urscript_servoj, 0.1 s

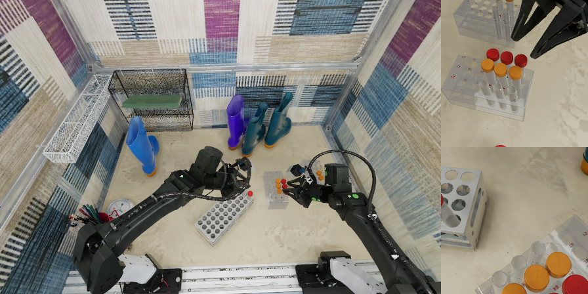R joints 0 56 40 -32 -38 -36, 263 -196 176, 51 62 -59, 78 -62 2, 35. L joints -43 79 68 -24 28 20, 243 -28 256, 19 -83 -52, -98 -22 0, 20. Camera -107 58 887, 63 -1 -78, -3 -100 -1
servoj([0.0080, 0.9716, 0.7015, -0.5561, -0.6642, -0.6319]) # right
rq_move(160) # right
servoj([-0.7549, 1.3837, 1.1795, -0.4264, 0.4965, 0.3486]) # left
rq_move(199) # left

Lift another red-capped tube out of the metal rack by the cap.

servoj([0.0588, 1.0549, 0.8754, -0.6791, -0.7421, -0.6853]) # right
rq_move(156) # right
servoj([-0.7228, 1.3687, 1.2359, -0.5133, 0.5261, 0.3686]) # left
rq_move(211) # left
